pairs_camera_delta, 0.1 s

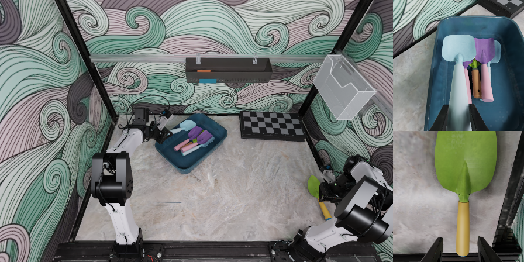R 545 287 826, -1 69 72, 100 5 -3, 44. L -134 8 960, 54 2 84, 71 53 -47, 25. Camera 884, 0 -65 -76

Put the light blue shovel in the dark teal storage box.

R: position x=+6 y=+20 z=+33 rotation rx=+0.5 ry=+0.6 rz=+0.0 grip=+1 | L: position x=+1 y=+27 z=+32 rotation rx=+0.1 ry=-0.1 rz=+0.0 grip=-25
